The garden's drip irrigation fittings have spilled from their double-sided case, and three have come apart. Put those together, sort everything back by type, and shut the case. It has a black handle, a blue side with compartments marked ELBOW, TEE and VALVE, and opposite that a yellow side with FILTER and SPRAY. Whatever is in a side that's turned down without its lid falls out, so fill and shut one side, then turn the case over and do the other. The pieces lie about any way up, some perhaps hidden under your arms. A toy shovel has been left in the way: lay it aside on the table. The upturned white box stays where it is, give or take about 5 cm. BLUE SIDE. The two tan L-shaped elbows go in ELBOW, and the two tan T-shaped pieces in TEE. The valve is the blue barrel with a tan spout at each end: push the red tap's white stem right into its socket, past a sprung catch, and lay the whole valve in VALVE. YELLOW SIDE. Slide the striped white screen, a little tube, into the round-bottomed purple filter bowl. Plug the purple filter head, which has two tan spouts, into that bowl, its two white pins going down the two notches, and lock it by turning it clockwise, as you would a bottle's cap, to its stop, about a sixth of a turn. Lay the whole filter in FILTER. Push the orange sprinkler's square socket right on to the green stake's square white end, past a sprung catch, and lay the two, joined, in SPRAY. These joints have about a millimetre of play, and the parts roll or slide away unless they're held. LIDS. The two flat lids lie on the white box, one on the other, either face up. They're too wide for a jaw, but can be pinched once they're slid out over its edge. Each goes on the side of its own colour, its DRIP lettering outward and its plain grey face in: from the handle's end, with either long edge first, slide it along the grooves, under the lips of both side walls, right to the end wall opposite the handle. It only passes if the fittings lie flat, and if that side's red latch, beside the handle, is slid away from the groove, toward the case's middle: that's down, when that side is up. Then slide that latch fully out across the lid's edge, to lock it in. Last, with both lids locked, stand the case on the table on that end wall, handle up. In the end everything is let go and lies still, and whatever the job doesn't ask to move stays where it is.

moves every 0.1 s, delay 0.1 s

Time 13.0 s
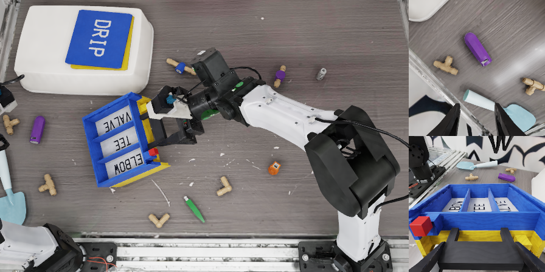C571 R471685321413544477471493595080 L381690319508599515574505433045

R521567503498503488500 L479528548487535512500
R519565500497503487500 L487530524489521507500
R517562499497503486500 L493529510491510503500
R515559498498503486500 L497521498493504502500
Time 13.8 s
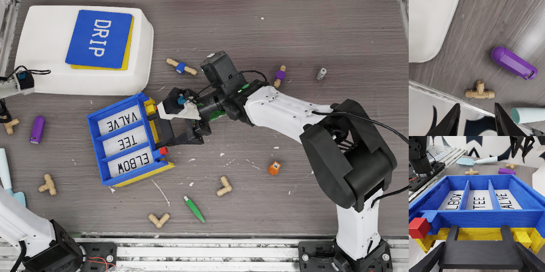C571 R474691323412542476471494595080 L376699336502600504546503411045

R513554498498503486500 L497509495495501502500
R512549498498503486500 L498508496496501501500
R509535498498503489500 L499505497
R506520498499502493500 L500502498
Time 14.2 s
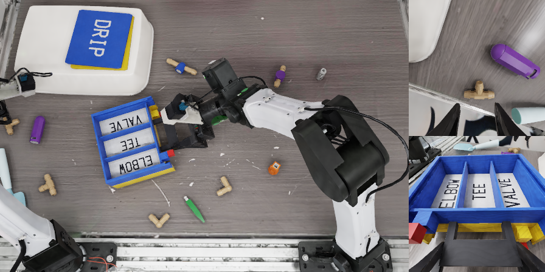C571 R477700323415548478472496596080 L375701336500600501545501411045

R504514497499501495500
R503510497499501496500
R501506497498500497500
R501505497
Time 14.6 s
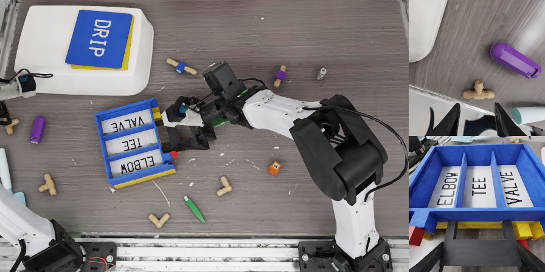C571 R478703323417551479473497596080 L375701335500600500545500411045

R501505498
R500504498
R500504498
R500504498
R500503498
R500503498
